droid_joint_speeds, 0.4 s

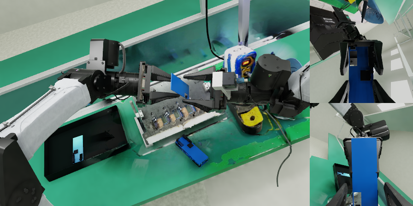R joints 59 99 39 74 -10 -29, 218 14 267, 35 91 24, 75 -42 50, 60. L joints -36 93 78 -30 66 -107, 221 44 286, -31 -90 -29, 76 -42 50, 38. Camera -216 128 710, 70 -4 -72, -28 -93 -23

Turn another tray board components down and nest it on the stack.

[0.00, 0.00, 0.00, 0.00, 0.00, -0.01, 0.69, 0.00, 0.00, 0.00, 0.00, 0.00, 0.00, 0.72]
